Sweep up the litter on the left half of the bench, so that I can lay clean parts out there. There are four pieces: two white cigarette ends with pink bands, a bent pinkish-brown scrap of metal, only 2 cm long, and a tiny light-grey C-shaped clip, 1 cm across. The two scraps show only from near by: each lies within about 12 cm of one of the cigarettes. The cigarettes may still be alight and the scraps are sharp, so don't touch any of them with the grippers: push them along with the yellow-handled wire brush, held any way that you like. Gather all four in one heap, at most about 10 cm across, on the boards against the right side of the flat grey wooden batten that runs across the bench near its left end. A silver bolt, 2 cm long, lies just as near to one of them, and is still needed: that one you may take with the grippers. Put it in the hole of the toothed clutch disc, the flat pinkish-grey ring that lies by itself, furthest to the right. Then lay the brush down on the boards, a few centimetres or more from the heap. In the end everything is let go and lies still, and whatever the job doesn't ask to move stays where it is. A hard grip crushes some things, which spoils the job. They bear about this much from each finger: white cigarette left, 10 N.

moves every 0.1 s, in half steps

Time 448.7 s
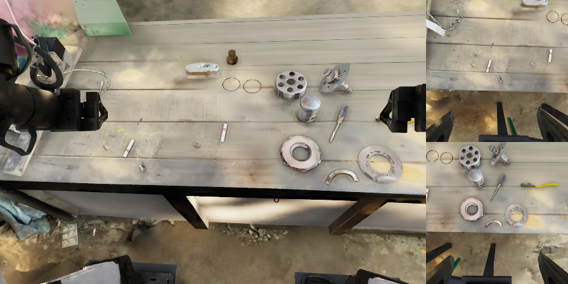C560 R574597319503587549600500494092 L428598328502587550600499497092

R521526521500522500500 L474522508498500500493
R543552543500542500500 L449546517498500500493
R562578554496562502491 L431562525498504500490
R568588554492570503491 L430566527496508500493
R570590554492574505491 L432566527496512500490
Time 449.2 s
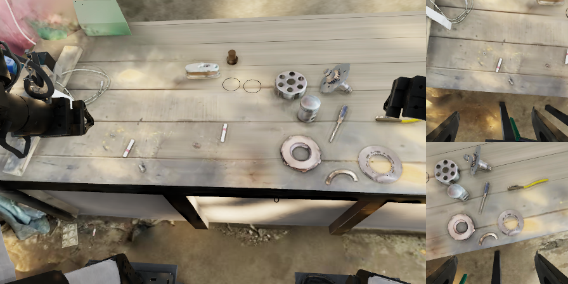C560 R583608330516586548595501468083 L415609332500588547600499502078

R570586552494576502495 L434564528498514500493
R570586552496578502493 L434564528500514500490
R570586552496578500495 L434564528500512500493
R570586552496578500492 L432564529498512500490
R570584552498578498494 L432564529498512500492
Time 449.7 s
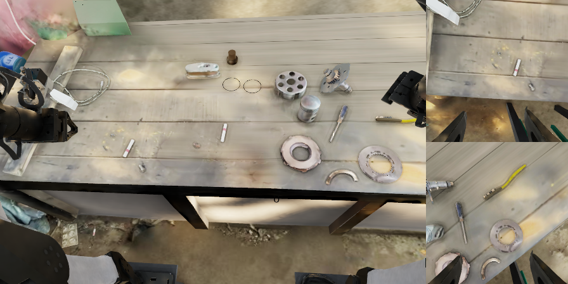C560 R596627342532589532571499429072 L400623337501590544600499500062

R572576557502580498493 L430566529500512500489
R574560565506580494495 L430566527500510500493
R579554567509580491493 L432566527500510498490
R578556565507580491495 L430566527500510498493
R576562557505580492493 L428566529500510500490
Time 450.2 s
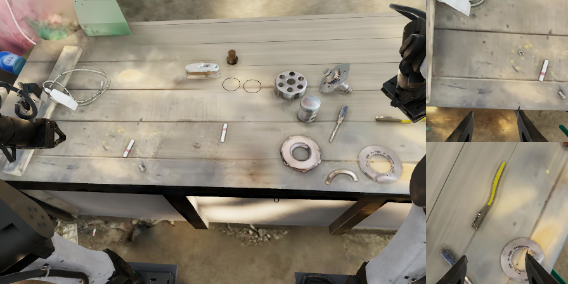C560 R608644355542590511533496406061 L385639341503591540600497498045

R580564557507580491495 L424560533502508502493
R577574543507566491495 L448526528504508504500
R572584533509552489500 L468496524508508503500
R559590512505534492500 L481474521510506505500
R551592507505520492500 L485474521512504505500
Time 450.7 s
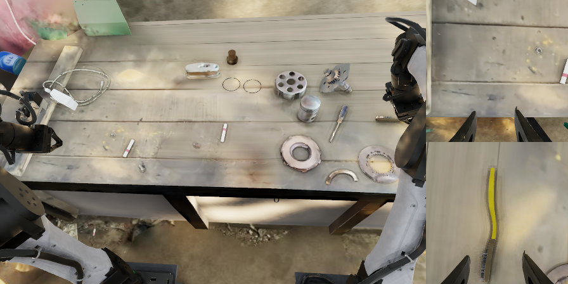C560 R620662364545589499501499400056 L378647343505592538600497496041

R538572497502512494500 L487480517510504503500
R525566482494508496500 L489482515508504503500
R517546483494506496500 L489482515508504503500
R513530485494504496500 L489482515508502503500
R513520485494504496500 L489482515508502503500
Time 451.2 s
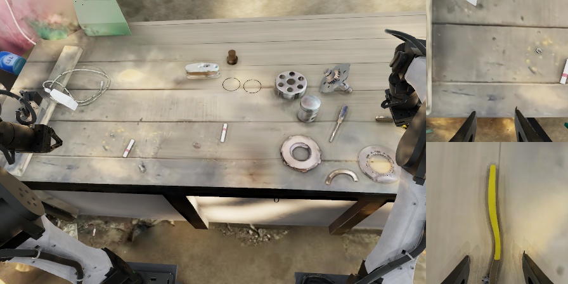C560 R622669364546589500498501400056 L378647343505592538600497495041

R513518487494504496500 L489482515508502503500
R513518487494504496500 L489482515508502503500
R513518487494504496500 L489482515508502503500
R511518487494504496500 L489482513508502501500
R513518487494504496500 L491486511506502502500
R511516489496504496500 L494494506
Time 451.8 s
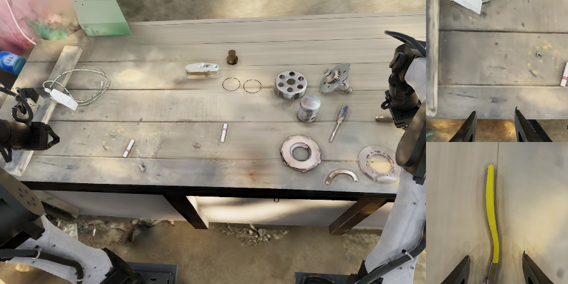C560 R623670364546589499498500400056 L377644345504591541600498495041

R509512491496504496500 L498498502
R507510491 L498500502
R507510491 L498500502
R507510491 L498500502
R505510492
R505510492
R505510492
R505510492
R505510492
R506510494
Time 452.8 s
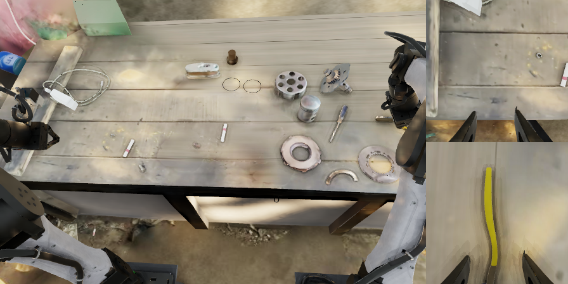C560 R623670364547588498497499400056 L377644345504591541600498494041

R504510494
R504506496
R502502496
hold
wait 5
R502498500502500500460
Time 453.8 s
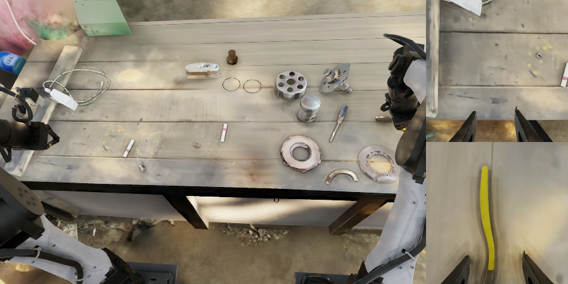C560 R624671363548588496496498400046 L377644345504591541600498494041

R502500500502500500460
R500498498500500502465
R498498496498500502483
R498498496498500502493
R496498500500498502493
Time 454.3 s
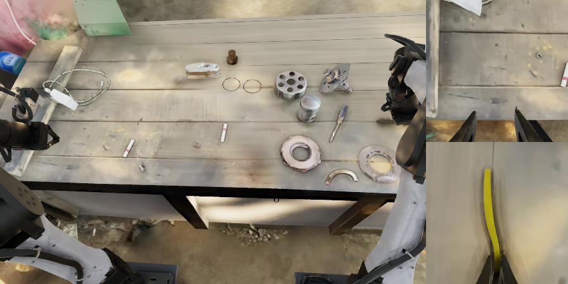C560 R625671363548588497496499400008 L377644345504591541600498494041

R496498500500498502493
R492468497
R488436497498494502493
R453394493502474502493
R422356501510452501493
R390332501514434501493
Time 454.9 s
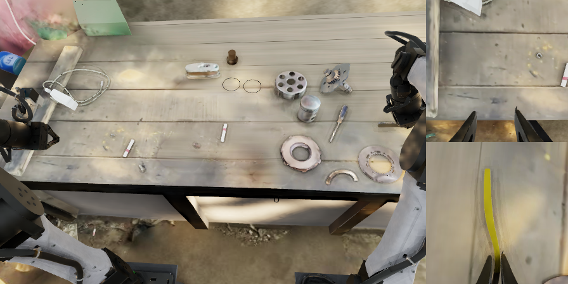C560 R619662357547588496506493400008 L377644345504591541600498494041

R368332511514424501493
R358374509508420503493
R356414504504420504493
R352450504502422504493
R346464504502422504493
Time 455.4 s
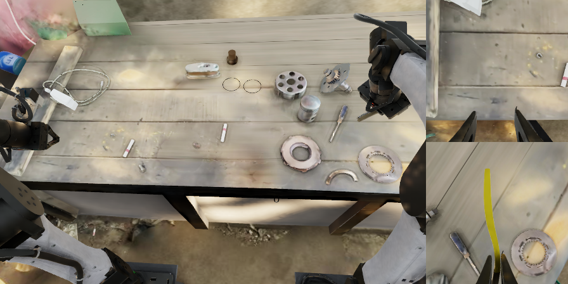C560 R592644357543588521550496413008 L377644345504591541600498494041

R342470506502420506493
R340472507502420506493
R340472507504422506493
R338474505504422506493
R338474503504422506493
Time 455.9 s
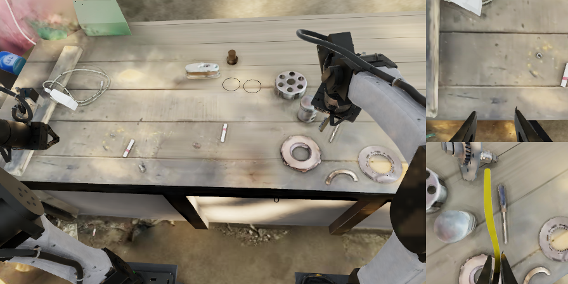C560 R562644358529589537584495446008 L377644345504591541600498494041

R338474501504422506493
R342482500505422508493
R344490500505422508493
R350512502505430508493
R350536504502438506493
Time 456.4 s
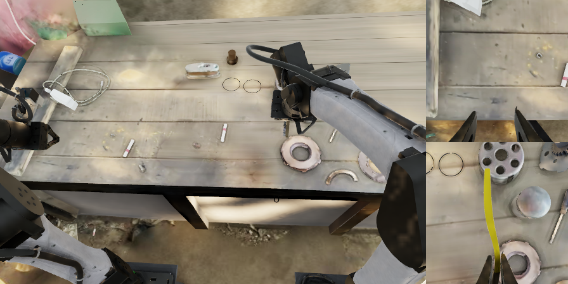C560 R534646359509587548599498487008 L377644345504591541600498494041

R360572503498448504493
R370602503494454502493
R394604499492462503493
R410594498494466502493
R437568494496476504493
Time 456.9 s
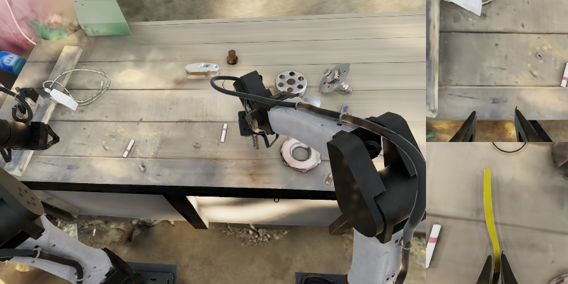C560 R514666362499588548600497509008 L377644345504591541600498494041

R455550491496482504493
R469524490498486506493
R472508494498488506493
R472498494498488506493
R472496494498490506493
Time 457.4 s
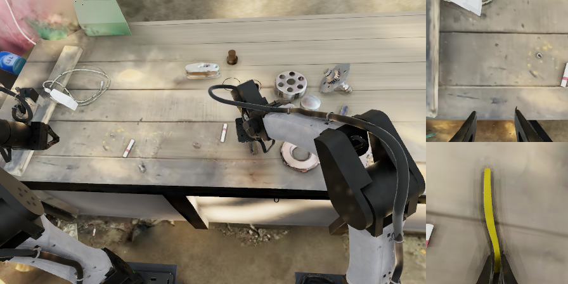C560 R513671361498588547599496511008 L377644345504591541600498494040

R472496494498490506493
R472496494498490506493
R472496496498490506493
R472496496498490506493
R472496496498490506493
R472494496498490506493
R472494496500490506493
R476494496500490504493
R478494497500492504493
R480494497500492504493
R480494497500492504493
R480494497500492504493
R480494497500492504493
R480494497500494504493
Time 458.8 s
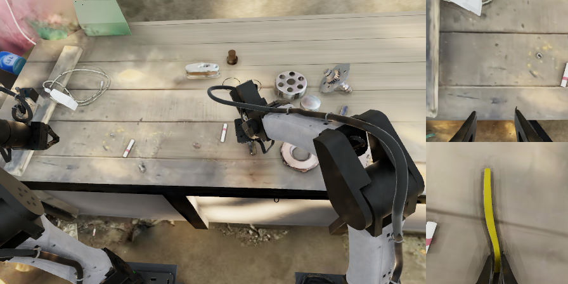C560 R512671361497588547599497512008 L377644345504591541600498494040

R480494497500494504493
R482494499500494504493
R486494501500496504493
R486494501500496504493
R486494501500496504493
R486494501500496504493
R486494501500496504493
R488494501500496504523
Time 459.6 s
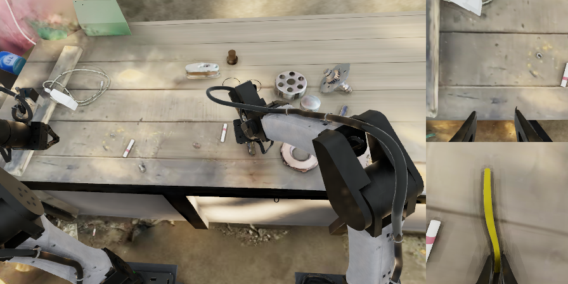C560 R511671360496588547599498513011 L377644345504591541600498494040

R488494501500496504523
R490494503500496502516
R494494504
R498492506
R498492506
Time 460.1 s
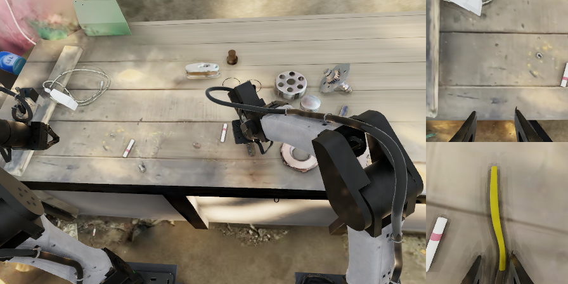C560 R510671360494589546599499515030 L377644345504591541600498494040

R498464506
R498434506
R488380495506500502500
R475330486512500505500
R432326474519490509500
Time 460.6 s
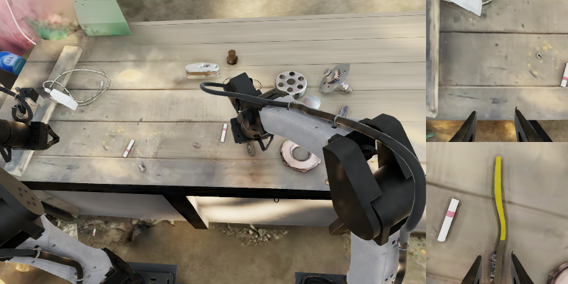C560 R508660354495592539598497518030 L377644345504591541600498494040

R396344475523484511500
R367406461517474509507
R359454455512468505507
R355476455510466503507
R351492458506464502500
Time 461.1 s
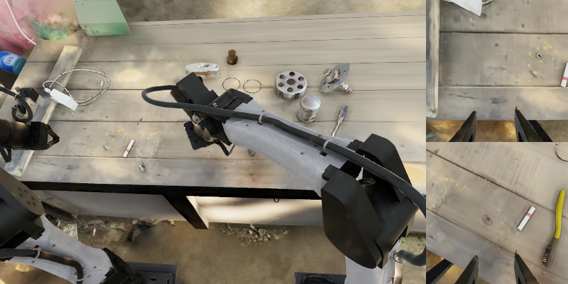C560 R477646344479588544591501542038 L377644345504591541600498494040

R349498456506462500506
R349498454506460500500
R347494456506458502506
R345496456506456502500
R370526475506466502500
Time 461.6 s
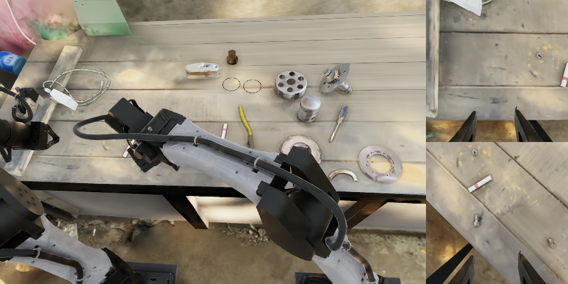C560 R444648333467586538575500566046 L377644345504591541600498494040

R391556491504476502500
R429584515502488500500
R448594530
R472572526
R483544521
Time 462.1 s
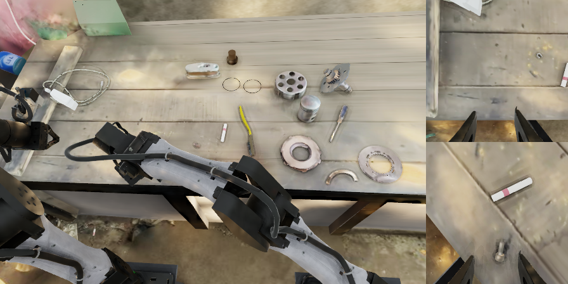C560 R431667333465587534569499572046 L377644345504591541600498494040

R489522517504500504500
R491520517
R499522512
R505524508
R507514508
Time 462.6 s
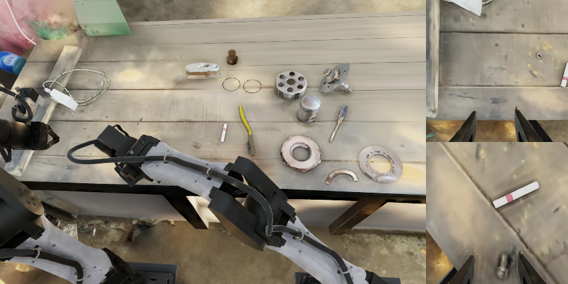C560 R429670334463586535569500573046 L377644345504591541600498494040

R505506508
R507508508
R507508508
R507508508
R507508508
R507508508
R507508508
R507508508
R507508508
R506508506
R504508506
R504508506
R506508506
R506508506
R506508506
R506508506
R506508506
R506508506
R506508506
R506508506
R506508506
R504508504
R504508502
R504508502
R504506502
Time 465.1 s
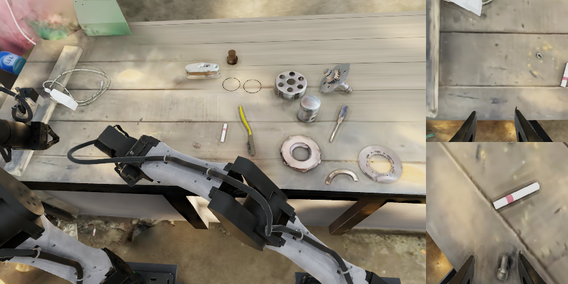C560 R429670334463586536569500573046 L377644345504591541600498494040

R504504502
R504506502
R514506499
R522504495
R524496494500502498494
R526494494500502496494
R522494497500502496460
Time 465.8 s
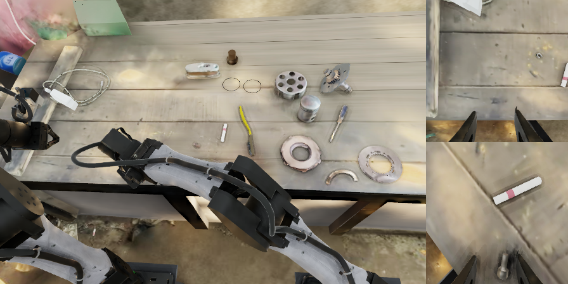C560 R430671333461585536568500573031 L377644345504591541600498494040

R520494499500502496460
R518494501500502496481
R518494501500502496493
R518494501500502496493
R518494501500502496493
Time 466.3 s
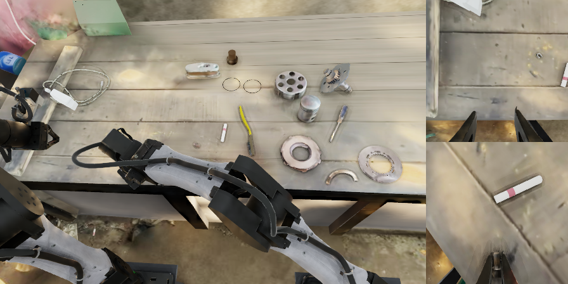C560 R430671333461585536568501573008 L377644345504591541600498494040

R526458500
R534420500500504496493
R576382501502512498493
R605348507506520506493
R635334513509528509493
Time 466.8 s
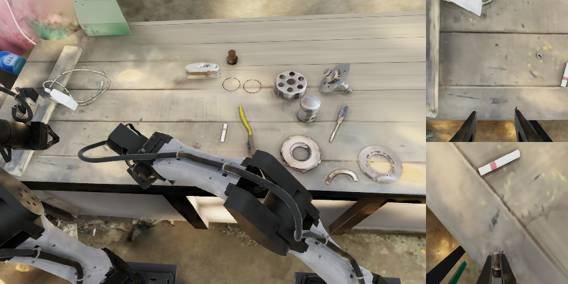C560 R443663330468589533571499571008 L377644345504591541600498494040

R649338514511534511493
R667386509509540507493
R677430504506544504493
R681462504506546504493 L558498500500498500500
R679468506508548505493 L616496500498496500500
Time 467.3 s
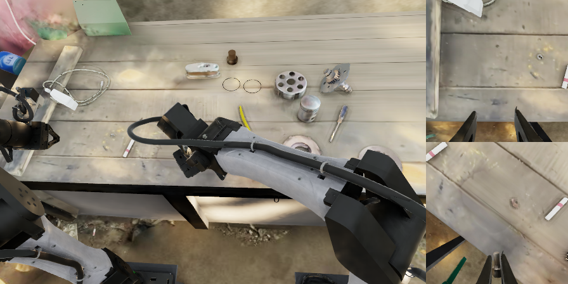C560 R477650330476588541585499552008 L380645346503591542600499495040

R681468506508548505493 L668494495496492498500
R679466506510548505493 L682484494498490500500
R679470506510546505493 L672486489496482500500
R677474502510546503493 L665496483494478500500
R676478500508544503493 L661502483492476501500
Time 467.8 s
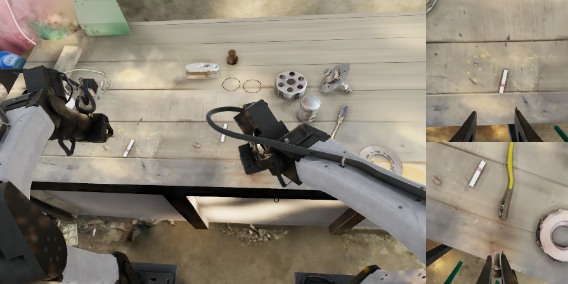C560 R515649330489588547597499524008 L419642347505591541600498492040

R674480500508542501493 L657504482492474501500
R674482498508540501493 L653502482494472502500
R670486493506536502493 L649504480494470502500
R668488491506532502493 L647500480494470504500
R664490489506530502493 L644498489496468504500
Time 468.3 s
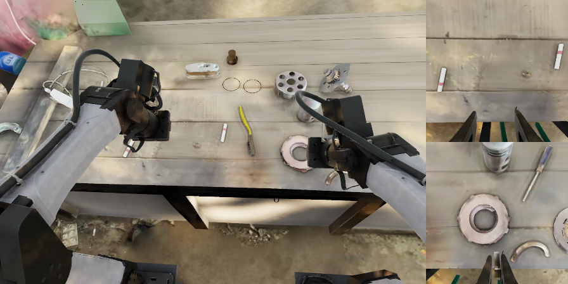C560 R555649330507587549599498490008 L456642345504593536600498496040

R660494491506528500493 L646494500500468504500
R658496492506528500493 L646492502500470504500
R642526497506518500493 L648490502502470504500
R628560502502508502493 L651490506504472504500
R594594498 L643508509504474504500
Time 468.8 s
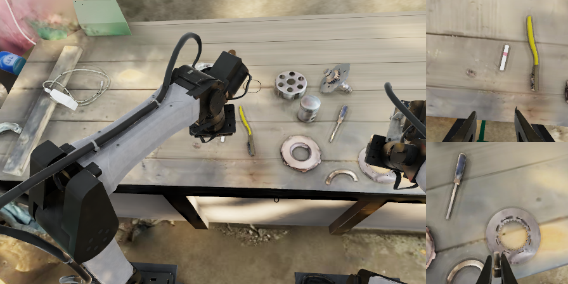C560 R590656331519585550595498467008 L491642345499594533600499504040

R568604498496492504493 L635524511506476504500
R530578498498488502493 L603552511504480506500
R508554497498490502493 L581568513504484506500
R498520500502492502493 L539548509504488506500
L515518509508492503500
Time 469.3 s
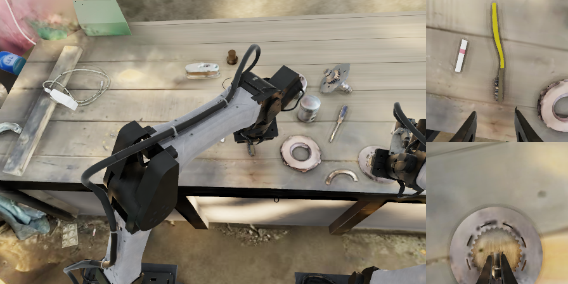C560 R596670331516586548596498471008 L510653346496595531599501511040

R500496500 L502494506508494503500
R500494500 L500488506508496503500
R500494500 L500488504508498503500
R500494500 L498492502506498504500
R500494500 L498494500506498506500
R500494500 L498494500506498506500
R500494500 L498494500506498506500
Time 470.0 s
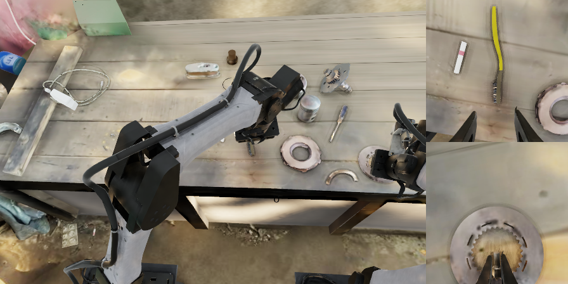C560 R596670330515586548596499472008 L511653347496595532599500513040

R502494500 L498494500506498506500
R502492502 L498494500506500504500
R502492502 L500494500504500504500
R500492502 L500496498
R500492502 L500494500
R502492502 L500494500
R500492502 L500494500
R502492502 L498496498
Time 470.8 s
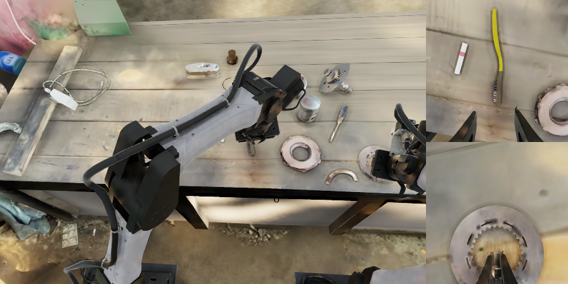C560 R596671330515586548596500472008 L511653348495594533599500513040

R502492502 L498496498
R502492502
R500492502
R500492502
R502492502
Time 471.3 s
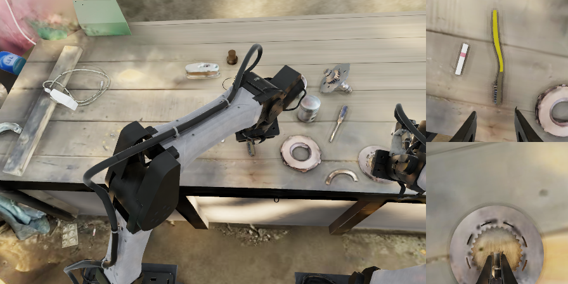C560 R596671330515586549596500472008 L511652348495594534599501513040

R500492502
R500492502
R500492502
R500492502
R500492502
R502492502
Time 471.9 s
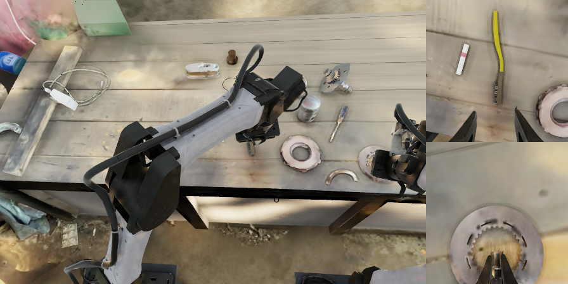C560 R596670330515586549596500472008 L511652347494594534599502513040

R500494502
R500496502
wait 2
R503496510 L502526498
R505496518 L502554496498500500500
R505496520 L501580490494500500500
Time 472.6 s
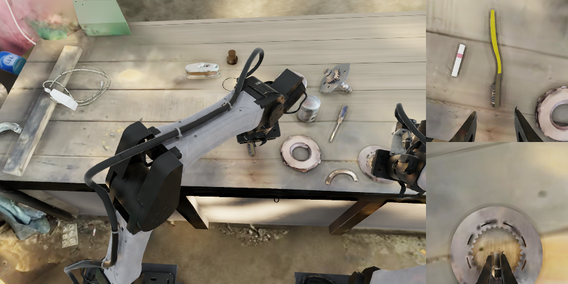C560 R596670330515586549596500472008 L512655348495593536599500513040

R507496522 L497592486492500503500
R507496522502500498514 L497586486490500503500
R507494522502500498513 L495580486490500505500
R507466522502500498509 L495570486490500503500
R510438523 L497562488492500503500
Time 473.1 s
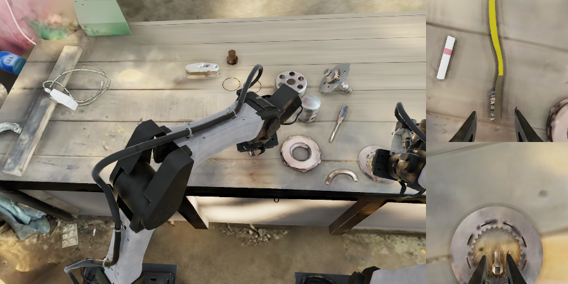C560 R596670330514587547596500472020 L511665347495593535599500514040

R509396519506502498500 L497550488492502503500
R511362519514502493500 L497544488492502503500
R511340515519500491500 L495538488492502503500
R511336509519500491500 L497536488492502503500
R511384511516500495500 L497536488492502503500
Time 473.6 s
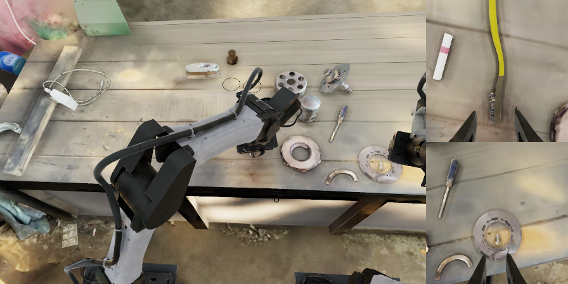C560 R596645329515585551596500472020 L511666347495593535599500514040

R511434515512500495500 L497536490492502503500
R507476512 L497534490492502503500
R502488506 L497534490492502503500
R505488508 L497534490492502503500
R505488508 L497534490492502503500
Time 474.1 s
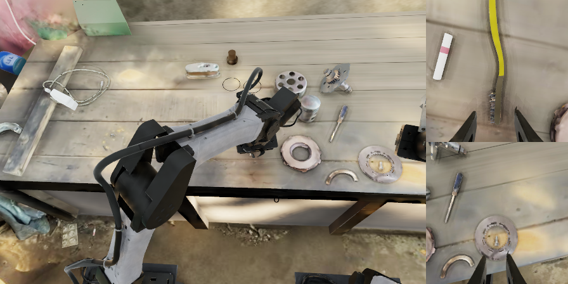C560 R596641330516583553596499471020 L511666347495593535599500514040

R505488508 L497534490492502503500
R505488508 L497530490492502503500
R505488508 L497520492
R505488508 L500508496
R505492508
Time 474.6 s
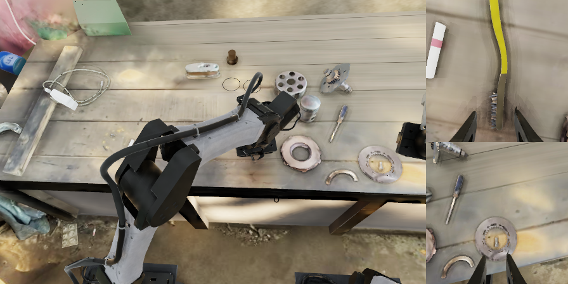C560 R597640331517582554596499472020 L511670346494594532599502513040

R502498504
hold
hold
hold
hold
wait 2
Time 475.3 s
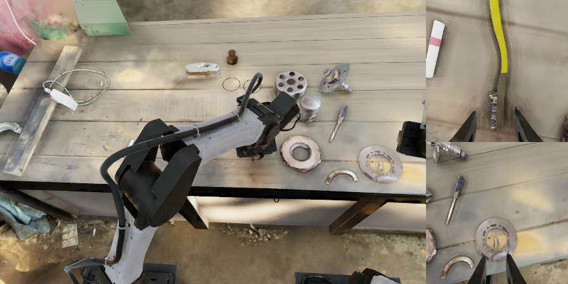C560 R597639331517583554596499472020 L511670346494595532599502513040

hold
hold
hold
L500500502500500500460
L500500502500500500460
L500500500500500500485
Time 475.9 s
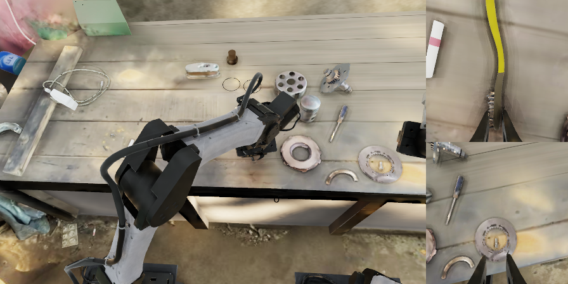C560 R597639331516583554596499472020 L511670346494595532599502513013

L500500500500500500487
L500500500500500500487
L500500502500500500487
L480500495498498500490
L461498489496496498490
L434498476494494500490
L414500468492492501490
